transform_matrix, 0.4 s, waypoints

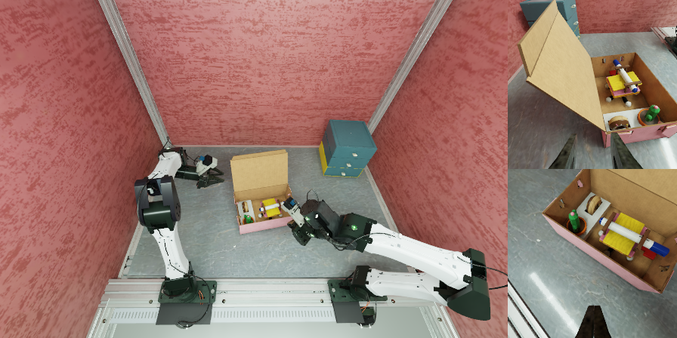R 177 -60 181, 43 47 -77, 73 -68 -1, 0. L 383 207 191, 8 -93 -35, -100 -7 -6, 33. Camera -130 85 869, 64 -2 -77, -1 -100 2
right matrix: 0.529 0.730 0.432 0.177 0.559 -0.683 0.471 -0.060 0.639 -0.008 -0.770 0.181; gripper: 0.000
left matrix: -0.032 -0.996 0.084 0.383 -0.353 -0.068 -0.933 0.207 0.935 -0.059 -0.349 0.191; gripper: 0.033

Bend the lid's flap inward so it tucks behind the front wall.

right matrix: 0.559 0.654 0.510 0.190 0.482 -0.757 0.442 -0.038 0.675 -0.001 -0.738 0.195
left matrix: 0.291 -0.953 0.083 0.403 -0.200 -0.145 -0.969 0.201 0.936 0.265 -0.233 0.211; gripper: 0.034
